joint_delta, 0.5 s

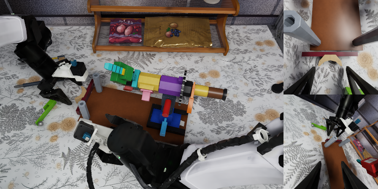R joints 68 103 42 34 27 -25, 240 84 86, 72 56 -41, 69 -47 56, 50. L joints -2 130 99 -68 31 105, 396 204 25, -15 -51 -85, -96 26 2, 78. Camera -30 4 590, 59 -2 -81, -2 -100 1

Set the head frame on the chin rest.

R500500500500500500499 L489502480528521492501
